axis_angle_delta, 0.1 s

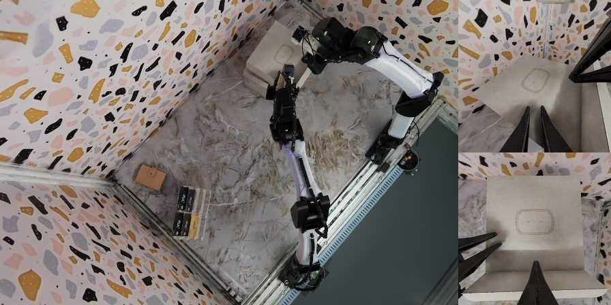R 452 -246 261, 47 1 -88, 6 -100 2, 0. L 484 -167 233, 52 -79 -32, -84 -55 0, 16. Camera 367 282 1164, 10 -13 -99, -79 -62 0

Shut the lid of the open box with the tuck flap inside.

right position: -1.9 -0.1 -0.9; rotation: 0.05 0.99 0.11 4.5
left position: 0.1 0.2 -1.6; rotation: 0.79 0.61 -0.01 2.4; gripper: 1.6
